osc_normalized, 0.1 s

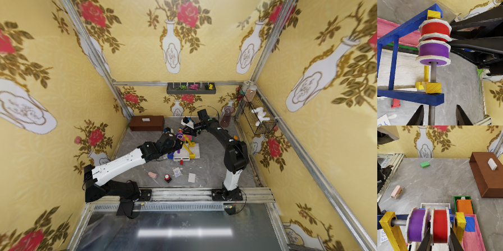R 350 -14 258, -1 90 -44, 100 1 0, 20. L 251 8 261, 61 -47 -64, 0 -81 59, 37. Camera -134 -53 893, 65 0 -76, 0 -100 -1

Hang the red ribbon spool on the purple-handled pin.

[0.000, 0.000, 0.000, 0.000, 0.000, 0.000, 1.00, -0.027, 0.000, -0.003, 0.000, 0.001, 0.006, 0.20]
